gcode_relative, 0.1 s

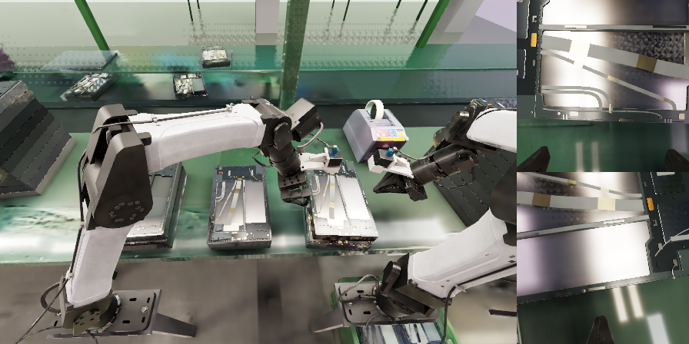R 242 -349 99, 14 52 -84, 98 -22 3, 0. L 251 -144 104, -2 -44 -90, -100 6 -1, 94. Camera -71 -17 557, 64 -3 -77, -3 -100 1

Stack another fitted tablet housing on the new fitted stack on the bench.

T2 G91 G1 X0.3 Y0.1 Z0.6 A0.0 B0.0 C0.0 S94.3
